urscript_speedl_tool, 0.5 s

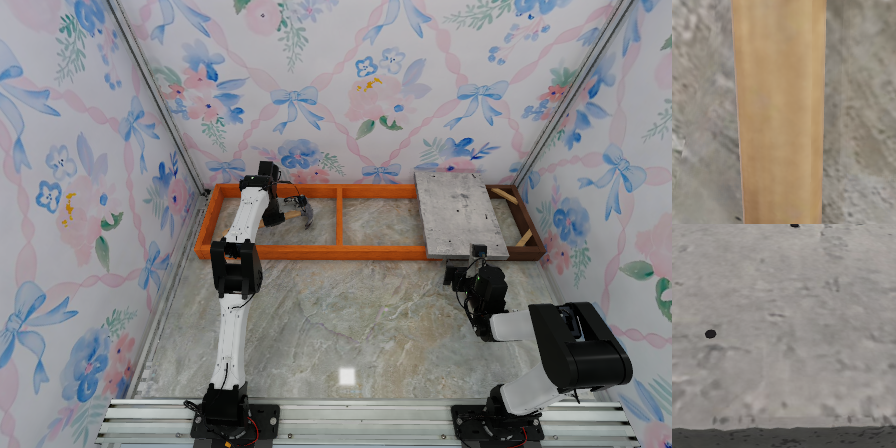R 374 815 496, 8 36 93, 100 -4 -6, 93. L -205 839 685, 0 95 32, 33 30 -89, 26. Camera 889, 0 79 62, 100 0 0

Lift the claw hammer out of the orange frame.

speedl(in_tool([0.013, 0.000, -0.012, 0.00, 0.00, 0.00]), a=5) # right
rq_move(0) # right
speedl(in_tool([0.003, -0.009, -0.015, 0.04, 0.00, 0.01]), a=5) # left
rq_move(255) # left
